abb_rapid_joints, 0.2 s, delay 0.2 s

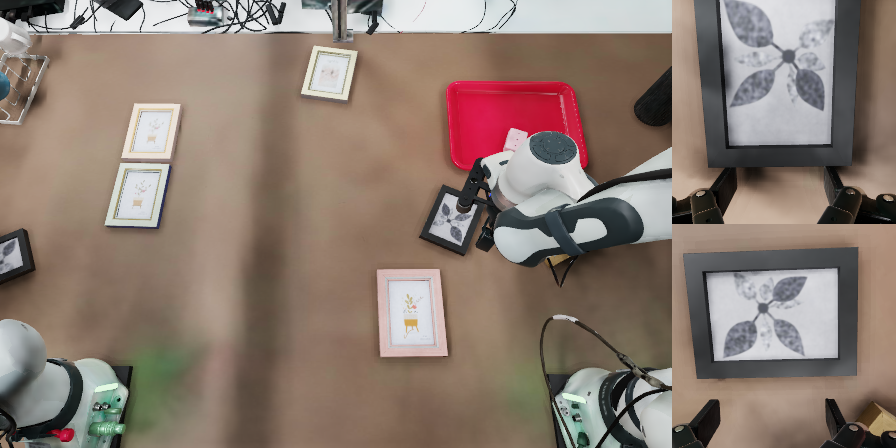R joints 24 9 3 -153 -3 161 -35, 369 -339 37, -1 0 -100, 91 -42 0, 89. L joints 33 17 18 -147 -21 163 134, 246 893 14, -1 0 -100, -89 -45 1, 75. Camera 10 -22 973, 36 3 -93, 2 -100 -3
T_ROB_R: MoveAbsJ [24.3,8.9,2.8,-152.6,-2.6,161.5,-35.3], vmax, fine, tool0;
T_ROB_R: g_MoveTo 88.6;
T_ROB_L: MoveAbsJ [32.5,17.5,18.1,-147.1,-20.9,162.9,134.0], vmax, fine, tool0;
T_ROB_L: g_MoveTo 74.6;

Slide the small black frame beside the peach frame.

T_ROB_R: g_MoveTo 89.0;
T_ROB_L: MoveAbsJ [21.3,13.1,20.1,-154.9,-21.8,166.7,110.4], vmax, fine, tool0;
T_ROB_L: g_MoveTo 74.3;
